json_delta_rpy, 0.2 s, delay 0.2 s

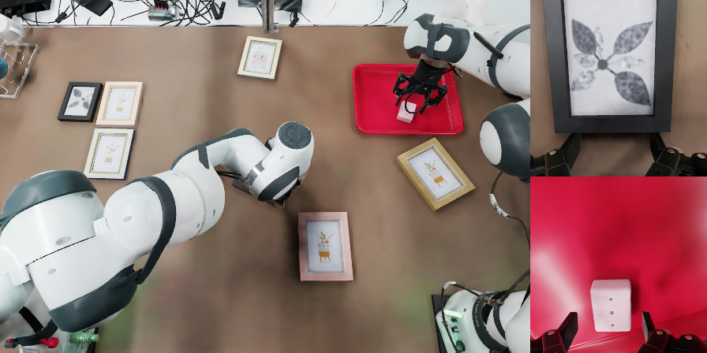R 615 -442 42, -26 10 -96, -35 -94 0, 72. L 342 -59 11, 0 0 -100, 91 -42 0, 75. Camera 10 -22 973, 36 3 -93, 2 -100 -3

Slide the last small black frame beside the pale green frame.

{"right": {"position": {"x": -17.6, "y": -14.1, "z": 0.6}, "rotation": {"roll": 2.1, "pitch": -3.0, "yaw": 14.0}, "grip": 1.00}, "left": {"position": {"x": 18.3, "y": 24.6, "z": 0.8}, "rotation": {"roll": 0.0, "pitch": 0.1, "yaw": 8.0}, "grip": 0.83}}
